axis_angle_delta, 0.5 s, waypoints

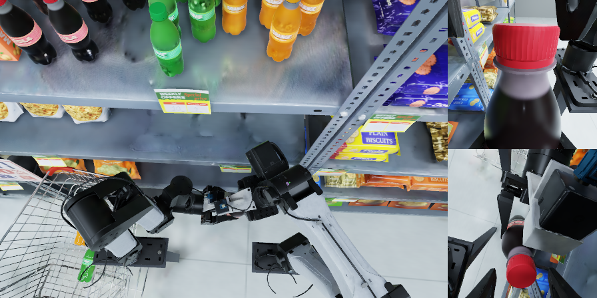R 129 -91 153, 1 36 -93, 94 31 13, 54. L 128 -66 63, 0 -96 -28, -100 0 1, 53. Camera -29 -44 910, 37 2 -93, 4 -100 0

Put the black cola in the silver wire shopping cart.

right position: 0.0 -0.1 0.4; rotation: -0.45 -0.27 0.85 20.5; gripper: 5.4
left position: 0.1 0.0 0.0; rotation: 0.25 -0.27 0.93 0.3; gripper: 4.0
